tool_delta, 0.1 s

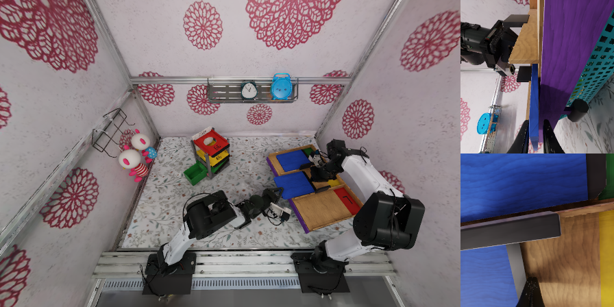R 406 669 390, -11 98 19, 99 9 11, 0. L 239 680 340, 82 1 58, -1 100 0, 17. Camera 800, 0 77 64, 100 0 0

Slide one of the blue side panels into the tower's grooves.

R496497503502498500500 L500496499500500499483
